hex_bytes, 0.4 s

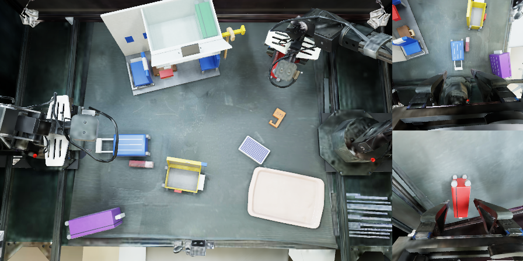R 262 807 370, 0 100 1, -94 0 35, 62. L -277 662 99, 30 95 0, 0 0 -100, 62. Camera 867, -1 99 17, 100 1 0

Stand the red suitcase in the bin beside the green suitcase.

8088037FE8008008000E1800800800800800800025
